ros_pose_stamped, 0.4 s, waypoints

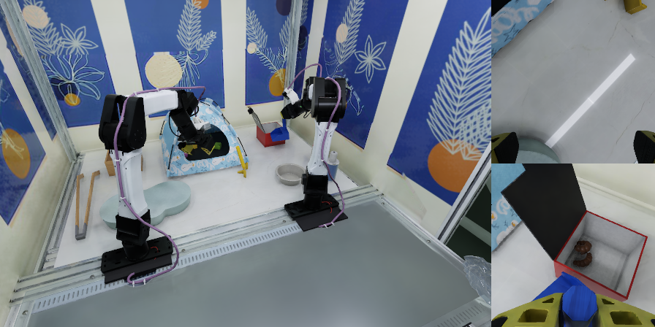R 427 -394 201, 76 33 -56, 44 -89 7, 16. L 280 39 161, 3 -35 -94, -67 -70 24, 73. Camera -586 180 670, 78 -30 -55, -35 -94 0
right_pose: {position: {x: 0.4271, y: -0.3936, z: 0.2011}, orientation: {x: -0.858, y: -0.216, z: -0.460, w: 0.076}}
right_gripper: {position: 0.0157}
left_pose: {position: {x: 0.2800, y: 0.0392, z: 0.1606}, orientation: {x: 0.919, y: -0.352, z: 0.077, w: 0.162}}
left_gripper: {position: 0.0730}

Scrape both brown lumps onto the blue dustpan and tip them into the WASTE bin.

right_pose: {position: {x: 0.3853, y: -0.3261, z: 0.1548}, orientation: {x: -0.801, y: -0.283, z: -0.507, w: 0.146}}
right_gripper: {position: 0.0000}
left_pose: {position: {x: 0.1996, y: 0.1663, z: 0.1386}, orientation: {x: 0.986, y: -0.150, z: 0.001, w: 0.073}}
left_gripper: {position: 0.0850}
